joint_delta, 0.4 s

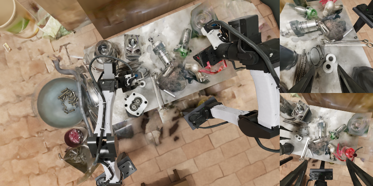R joints -13 77 99 -84 -6 -12, 279 -354 306, 48 0 -88, 1 -100 0, 92. L joints -33 136 117 -53 45 69, 378 -71 93, -18 -71 -68, -95 30 -6, 52. Camera 216 14 894, 11 -8 -99, -56 -83 0

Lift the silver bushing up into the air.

L503525485500503511501
